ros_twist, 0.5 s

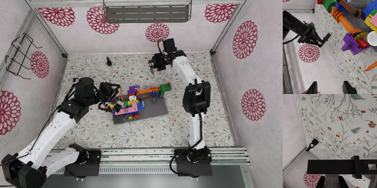R 532 -89 152, 34 61 -72, -80 -22 -56, 15. L 305 95 252, 57 -66 -48, -32 36 -88, 35. Camera -42 -35 905, 44 1 -90, -1 -100 -2

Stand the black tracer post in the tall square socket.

right_twist: {linear: {x: -0.090, y: 0.066, z: 0.055}, angular: {x: 0.34, y: 0.30, z: 0.09}}
right_gripper: {position: 0.000}
left_twist: {linear: {x: -0.015, y: -0.053, z: 0.002}, angular: {x: 0.09, y: -0.33, z: -0.23}}
left_gripper: {position: 0.034}
